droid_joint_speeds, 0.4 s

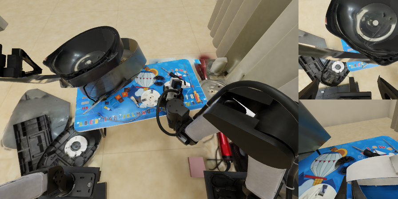R joints 46 124 38 74 36 18, 387 -55 53, 97 15 -17, 12 -98 -18, 6. L joints 13 78 98 -85 7 12, 273 351 299, 45 -1 -90, -1 -100 1, 92. Camera 63 2 542, 47 3 -88, 3 -100 -2

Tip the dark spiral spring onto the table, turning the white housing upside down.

[0.02, 0.22, 0.00, 0.36, 0.03, -0.09, 1.00, 0.00, 0.00, 0.00, 0.00, 0.00, 0.00, 0.00]
